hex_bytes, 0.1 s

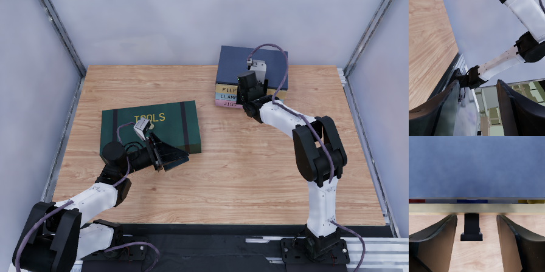R 162 867 700, 14 53 83, 99 -4 -15, 49. L -72 765 401, 91 -1 40, 8 -98 -20, 45. Camera 974, -1 85 52, 100 1 0

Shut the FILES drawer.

80080080080080080070D80080080080080080078C
